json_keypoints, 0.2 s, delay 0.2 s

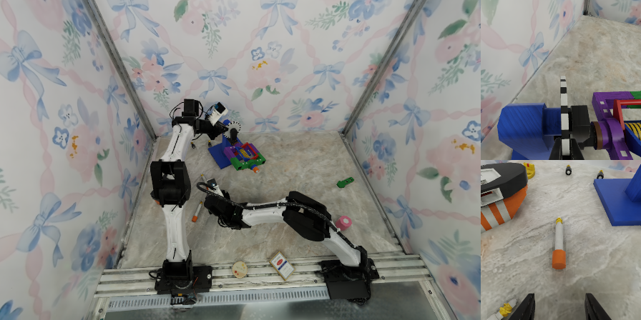R 321 210 60, 81 37 -45, 42 -91 1, 41. L 555 146 237, 41 -77 -49, -88 -47 0, 5. Camera -123 113 859, 62 -3 -78, -5 -100 1
{"right": {"points": [223.5, 166.6, 114.3, 308.3, 238.1, 59.4, 333.6, 182.7, 60.0]}, "left": {"points": [505.8, 238.7, 295.5, 544.1, 140.5, 236.7, 566.1, 152.3, 236.7]}}

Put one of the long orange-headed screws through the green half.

{"right": {"points": [251.5, 180.2, 93.8, 336.0, 252.3, 38.9, 361.5, 196.0, 39.1]}, "left": {"points": [506.2, 240.0, 294.5, 546.3, 143.4, 234.9, 563.9, 152.9, 234.8]}}
